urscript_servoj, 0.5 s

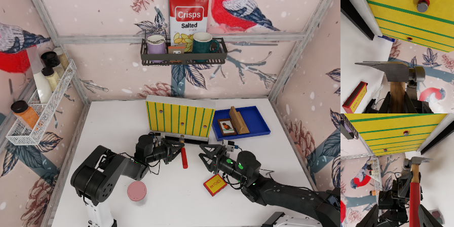R joints 34 70 18 44 -15 94, 277 -65 188, 65 75 -14, -18 -3 -98, 56. L joints -27 104 36 55 39 -93, 333 12 131, 38 -91 -18, 27 -8 96, 18. Camera -121 64 888, 65 0 -76, -2 -100 -1
servoj([0.6016, 1.2264, 0.3157, 0.7636, -0.2587, 1.6336]) # right
rq_move(106) # right
servoj([-0.4739, 1.8223, 0.6203, 0.9679, 0.6845, -1.6313]) # left
rq_move(208) # left

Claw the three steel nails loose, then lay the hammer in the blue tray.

servoj([0.6061, 1.2516, 0.2967, 0.8106, -0.2432, 1.6491]) # right
servoj([-0.4804, 1.8031, 0.6302, 1.0463, 0.7066, -1.6430]) # left
rq_move(255) # left
